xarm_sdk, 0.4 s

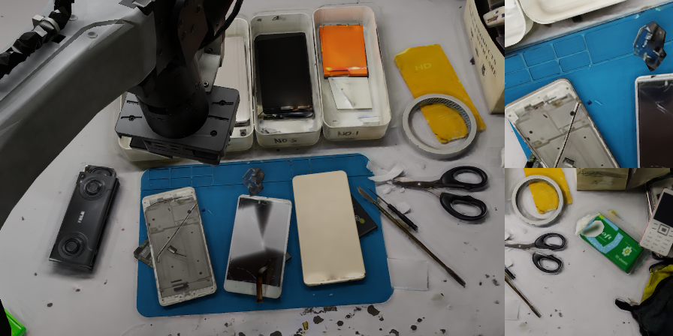R 272 -277 322, 49 0 -87, 0 -100 0, 93. L 324 96 132, 8 -2 -100, -22 -98 0, 44. Camera -4 5 704, 48 4 -88, 1 -100 -4
right.set_servo_cartesian([272.0, -277.0, 321.9, 179.9, -29.0, 0.1])
right.set_gripper_position(850)
left.set_servo_cartesian([324.1, 96.0, 132.0, 180.0, -4.8, -12.8])
left.set_gripper_position(400)

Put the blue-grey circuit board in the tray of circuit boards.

left.set_servo_cartesian([335.8, 64.7, 99.1, 180.2, -3.1, -13.5])
left.set_gripper_position(391)
